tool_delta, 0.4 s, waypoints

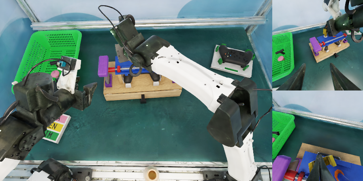R -55 503 454, -22 65 73, 96 1 28, 0. L -182 456 274, 32 50 80, 93 0 -37, 59. Camera 708, -4 88 47, 100 5 0

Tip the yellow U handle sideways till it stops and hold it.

R498481502501500499500 L502500499500500500501
